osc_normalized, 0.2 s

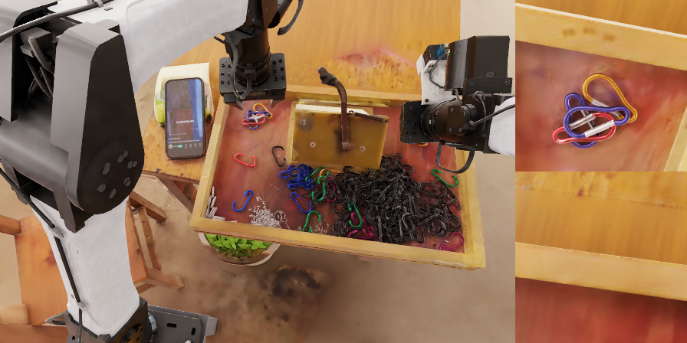R 418 -182 22, 52 8 -85, 15 -99 -1, 23. L 399 103 67, 7 2 -100, 18 -98 -1, 52. Camera 62 7 558, 38 14 -91, 16 -98 -8

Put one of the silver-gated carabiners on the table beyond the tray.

[0.000, 0.000, 0.000, 0.000, 0.000, 0.000, 0.65, 0.000, 0.000, 0.000, 0.000, 0.000, 0.000, -0.09]
